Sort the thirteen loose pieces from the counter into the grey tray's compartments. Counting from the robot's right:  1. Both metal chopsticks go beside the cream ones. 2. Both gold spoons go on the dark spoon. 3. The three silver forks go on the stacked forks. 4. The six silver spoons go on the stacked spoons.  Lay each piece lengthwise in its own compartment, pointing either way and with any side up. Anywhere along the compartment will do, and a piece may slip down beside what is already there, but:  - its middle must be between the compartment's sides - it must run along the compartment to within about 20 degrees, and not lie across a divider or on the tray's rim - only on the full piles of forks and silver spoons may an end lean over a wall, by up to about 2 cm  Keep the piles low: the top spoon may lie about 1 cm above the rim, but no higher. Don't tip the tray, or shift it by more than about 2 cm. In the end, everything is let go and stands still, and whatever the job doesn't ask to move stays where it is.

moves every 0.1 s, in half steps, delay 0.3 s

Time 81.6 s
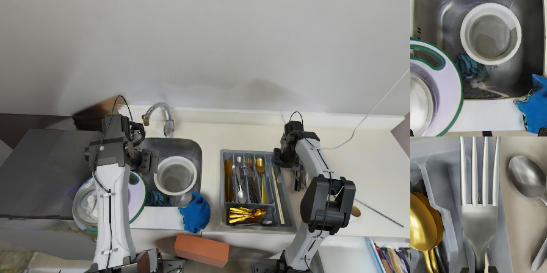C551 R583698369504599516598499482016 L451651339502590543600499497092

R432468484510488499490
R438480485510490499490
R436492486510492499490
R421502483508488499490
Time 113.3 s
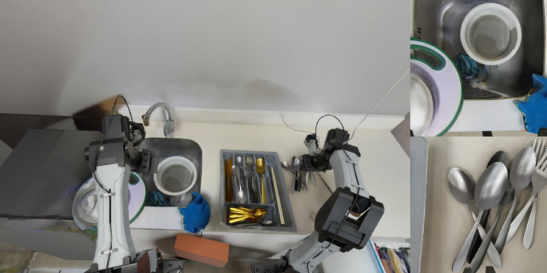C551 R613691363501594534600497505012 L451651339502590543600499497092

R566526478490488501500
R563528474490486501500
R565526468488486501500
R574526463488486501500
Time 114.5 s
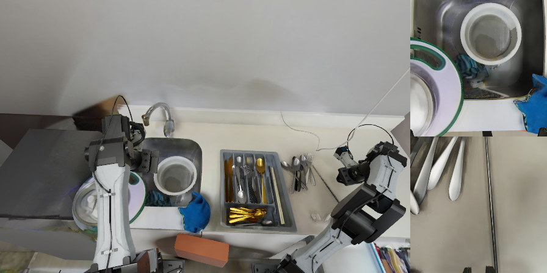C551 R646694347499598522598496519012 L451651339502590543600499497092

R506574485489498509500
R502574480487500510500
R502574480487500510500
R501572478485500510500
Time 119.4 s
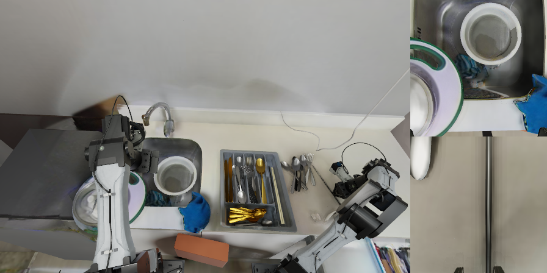C551 R650716343494599515596502527023 L451651339502590543600499497092

R496524497
R498522498
R498522498
R498520498
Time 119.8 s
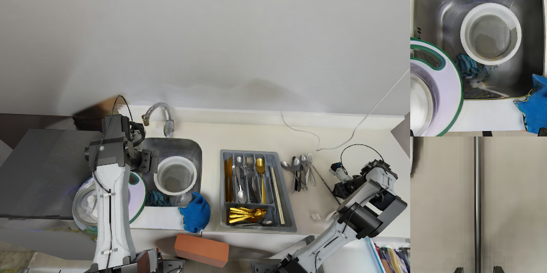C551 R651718344495599516596501528023 L451651339502590543600499497092

R498518498
R498514500
R498512498
R498508498
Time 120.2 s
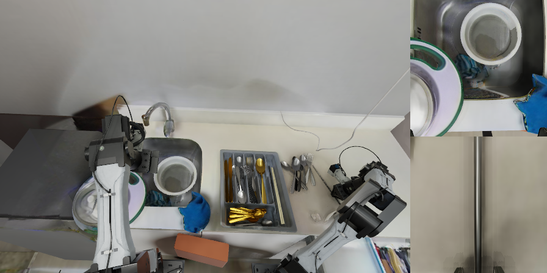C551 R651721344495599516596501528023 L451651339502590543600499497092

R498508498
R498508498
R498508498
R498508498
R498508498
R498508498
R498504498498500502477
R498502498498500502477
R496502499498500502494
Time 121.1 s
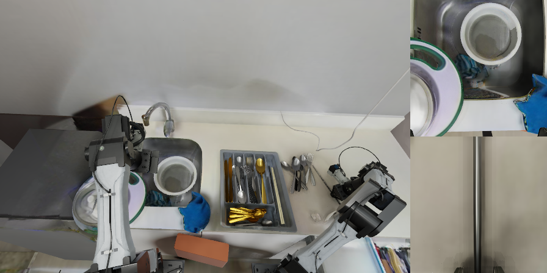C551 R651721344495599516596501528023 L451651339502590543600499497092

hold
hold
R498502498
R498502498
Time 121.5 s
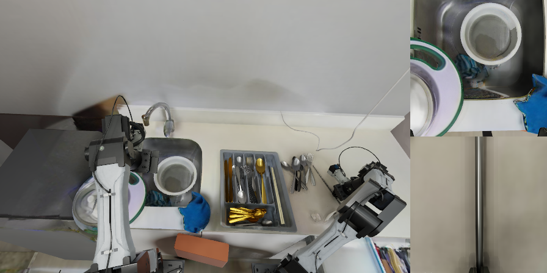C551 R651721344495599516596500528005 L451651339502590543600499497092

hold
R507478507503500496496
R514456514509500489496
R516438516512500486496
R518422516514500484496
R518398516509502489496
R516380518503502496496
R504356532507508493496
R487354542509512489496
R456396534505514493496
R440424536507514491496
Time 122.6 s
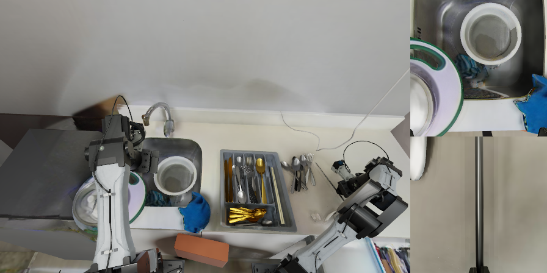C551 R652708345494599516596501527005 L451651339502590543600499497092

R432442524507514493496
R425458513503516496496
R421466512503516496496
R415468510503516496496
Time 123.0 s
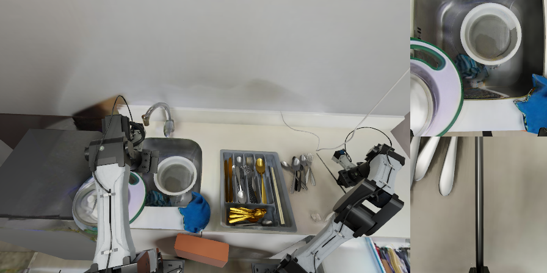C551 R643699349495599514597502523005 L451651339502590543600499497092

R412468509505518495496
R436466508507516493496
R436468502507516495496
R429472499505516495496
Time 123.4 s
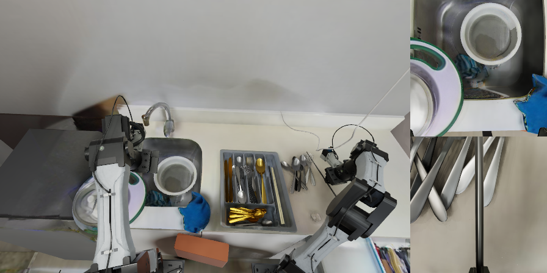C551 R629699350495599513598503519005 L451651339502590543600499497092

R415472496505516495496
R434470500507514495496
R437472494507516495496
R432476488507518495496
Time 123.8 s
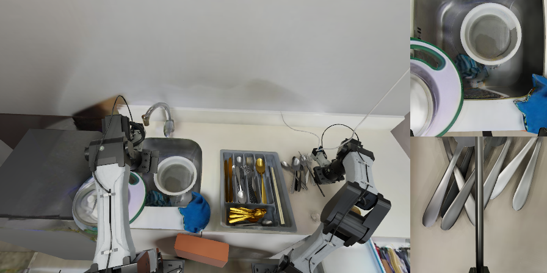C551 R617698350496599513599502514005 L451651339502590543600499497092

R418476486505518495496
R437474492507516495496
R440476487507518495496
R437480478505518495496
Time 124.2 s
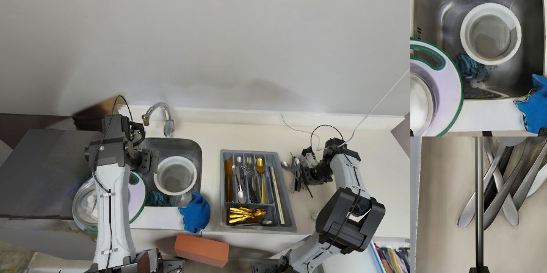C551 R605698348497599512600502510005 L451651339502590543600499497092

R422480471506518497496
R441478481508516497496
R447494482510516497496
R445514481508518497496
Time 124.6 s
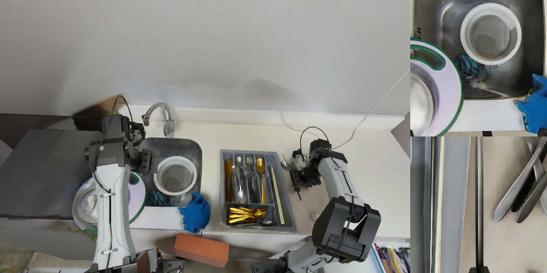C551 R594697344498599511600501505005 L451651339502590543600499497092

R436526474504516498496
R458512483506514497496
R482516498506514497496
R497522508508510497496
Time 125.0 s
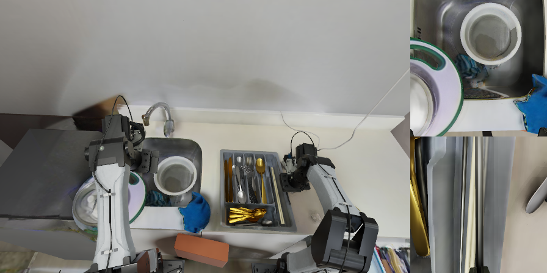C551 R584701340499599512600501501005 L451651339502590543600499497092

R497530508504506498496
R496524502
R496522502
R497520504
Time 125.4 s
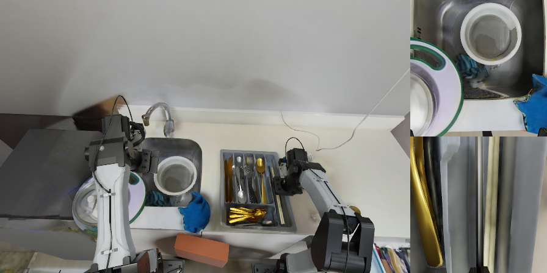C551 R582706341500599514600501496005 L451651339502590543600499497092

R497520504500502498496
R496514502
R496512502
R497512504
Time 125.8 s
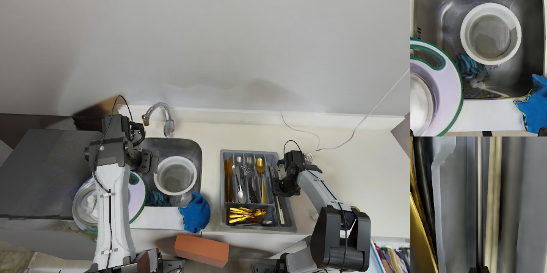C551 R582709341499599513600501496005 L451651339502590543600499497092

R497514504
R496514502
R496510502
R496508502
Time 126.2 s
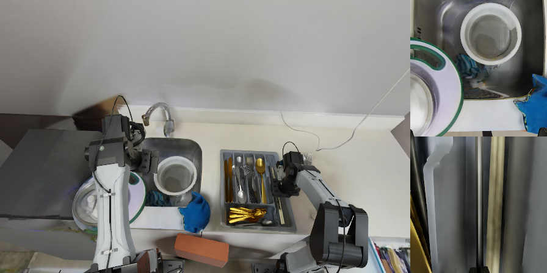C551 R581712341499599512600501496005 L451651339502590543600499497092

R496504502
R496502502
R496498502
R496498502
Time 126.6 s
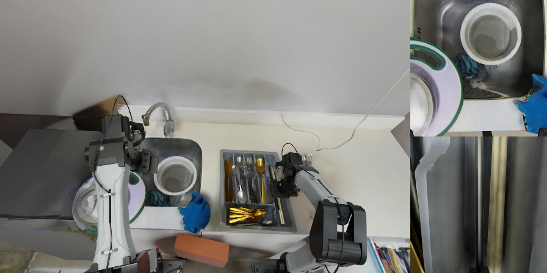C551 R581714342499599512600501496005 L451651339502590543600499497092

R496498502
R496498502
R496498502
hold
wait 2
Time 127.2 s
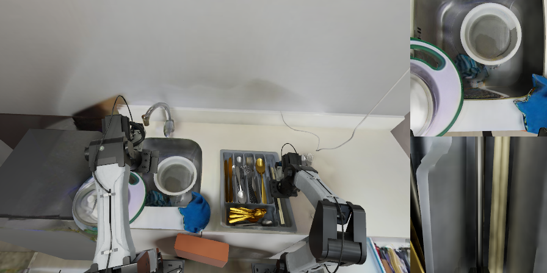C551 R581714342500599512600501496005 L451651339502590543600499497092

hold
hold
hold
hold
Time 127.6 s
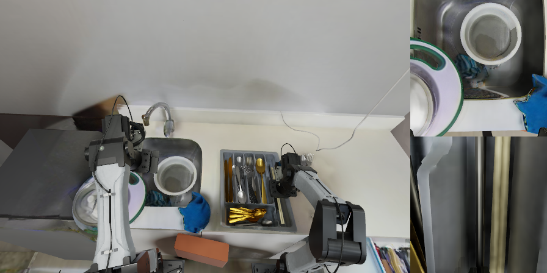C551 R581715342500599512600500495005 L451651339502590543600499497092

hold
hold
hold
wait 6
R500500500500500500514
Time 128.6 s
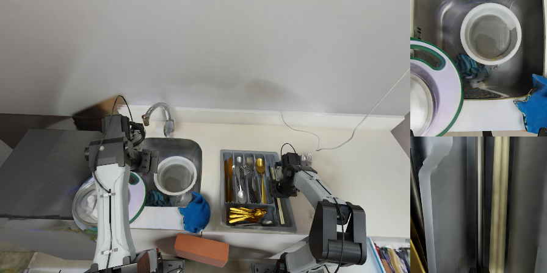C551 R581714342501599513600500495005 L451651339502590543600499497092

R500500500500500500507
hold
hold
hold
hold
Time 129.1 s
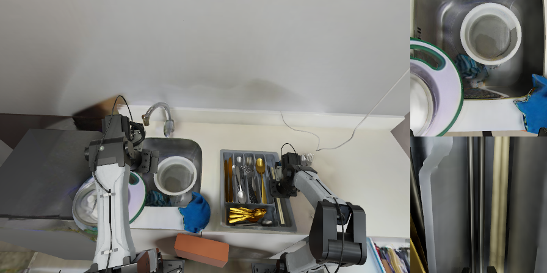C551 R581714342501599513600500495011 L451651339502590543600499497092

hold
R501480510508500499500
R502460520516500498500
R503446522522500497500
R503442522522500497500
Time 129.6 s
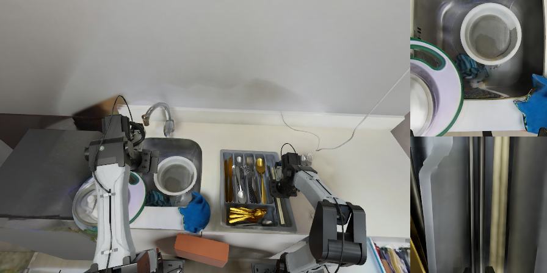C551 R581714342501599513600500495011 L451651339502590543600499497092

R503436512506502499500
R502432504490504501500
R530424533492512501500
R556426566502522500500
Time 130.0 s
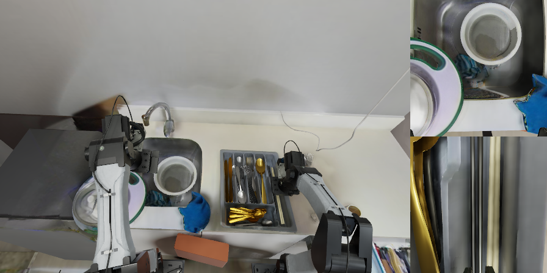C551 R581706343501598521600500495011 L451651339502590543600499497092

R575456571504526500500
R582480560504526500500
R581494555502524500500
R559496539500516500500
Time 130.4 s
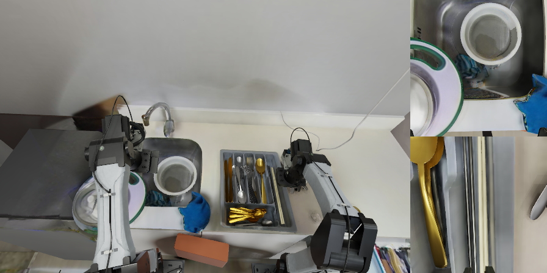C551 R587694349502598520599500488011 L451651339502590543600499497092

R559504537502516500500
R569512540502518500500
R580518545504522500500
R563516537504516500500
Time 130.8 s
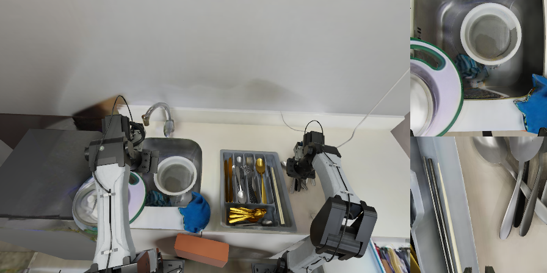C551 R596693355505598521598500479011 L451651339502590543600499497092

R539528523500512500500
R528536517500508500500
R524544511498508500500
R516542502494506503500
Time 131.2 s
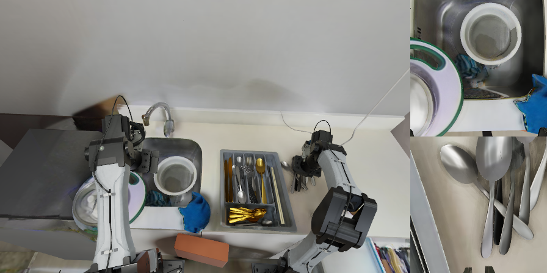C551 R606696360507597522595500470011 L451651339502590543600499497092

R513548492490506503500
R515548494490508503500
R513546492490508503500
R515544492490506503500
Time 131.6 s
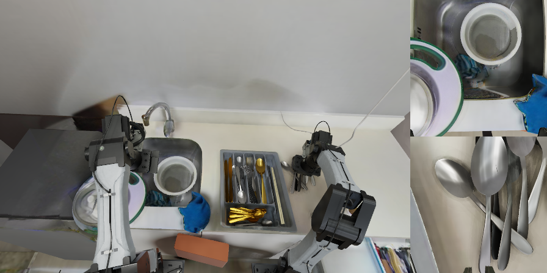C551 R607699362508597524595500469011 L451651339502590543600499497092

R515542492492506503500
R515542492492504503500
R513540490492504503500
R511538493492504503500
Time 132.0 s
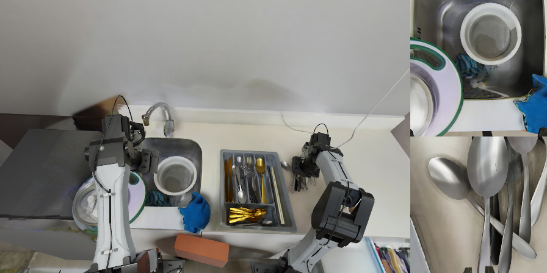C551 R608702363508597523595500468011 L451651339502590543600499497092

R511536493492504503500
R509532493492504503500
R509530491492504503500
R509528493492504503500
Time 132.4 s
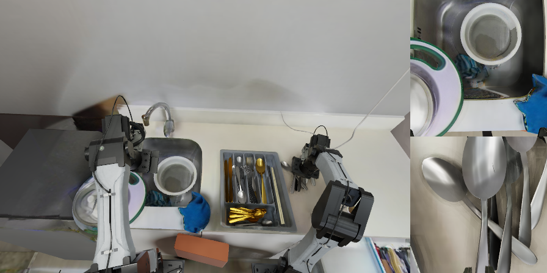C551 R608704362508597523595500467011 L451651339502590543600499497092

R509526493492504503500
R509526493492504503500
R509524493492504503500
R509524493492504503500
R509524493494504503500
R509524493494504503500
R509524493492504503500
R509522493492504503500
R509522495494504503500
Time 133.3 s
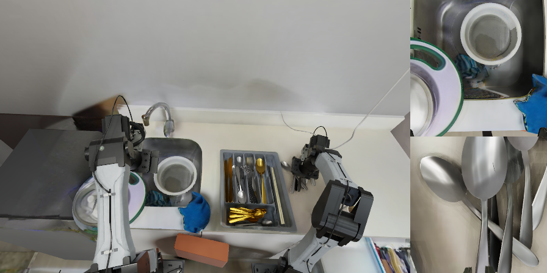C551 R608705362508597523595500467011 L451651339502590543600499497092

R509522495494504503500
R509522493492504503500
R509522493492504503500
R509522495494504503500
R511522495494504503500
R509522493492504503500
R509522493492502503500
R509522495494502503500
R509522495494504503500
R509522495494504503500
R509522495494504503500
R509522493492502503500
R509522493492502503500
R513530490494504503509
R515538488494506503509
R511550489492504503505
R507554489492502503500
R503556492492500503500
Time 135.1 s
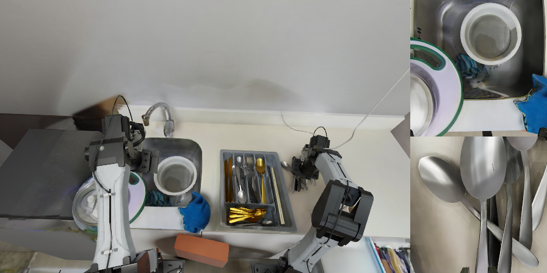C551 R609706362508597523594500467020 L451651339502590543600499497092

R501554490490500503500
R503542492490500503500
R505538491492502503500
R505538493494502503500
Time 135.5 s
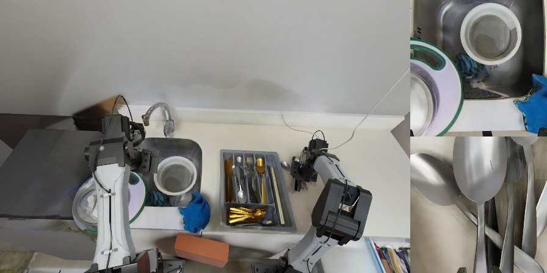C551 R609711362508597523594500467020 L451651339502590543600499497092

R503542492492502503500
R503542490490502503500
R503538492492502503500
R503536492492502503500
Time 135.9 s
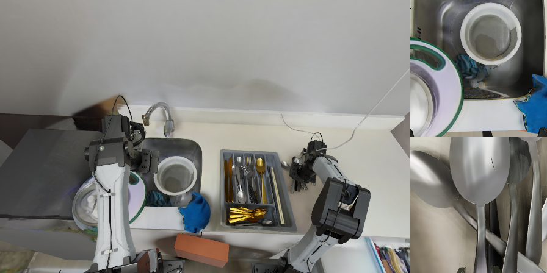C551 R609713362508597524594500467020 L451651339502590543600499497092

R503532492492502503500
R501530492492502503500
R501526492492502503500
R503526492492502503500
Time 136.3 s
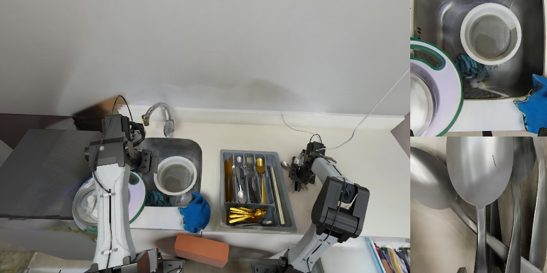C551 R609715362508597523594500467020 L451651339502590543600499497092

R503526494492502503500
R503526492492502503500
R503526494492502503500
R503524494494502503500
R503524494494502503500
R503524492492502503500
R501524492492502503500
R503524492492502503500
R503524492492502503500
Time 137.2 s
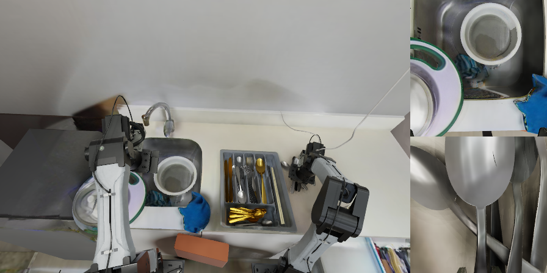C551 R609716362508597523594500467020 L451651339502590543600499497092

R503524492492502503500
R503524492492502503500
R503524492492502503500
R503518494
R501510496
R502502498
hold
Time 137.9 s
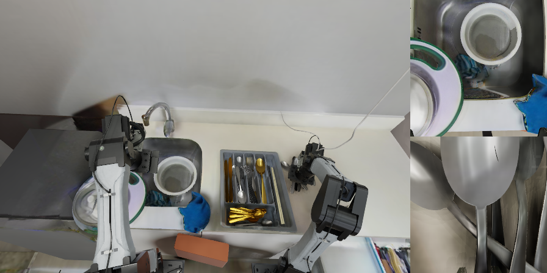C551 R609718361507598520594500467020 L451651339502590543600499497092

hold
R502500498500500500480
R502500498500500500480
R502500498500500500489
R502500498500500500489
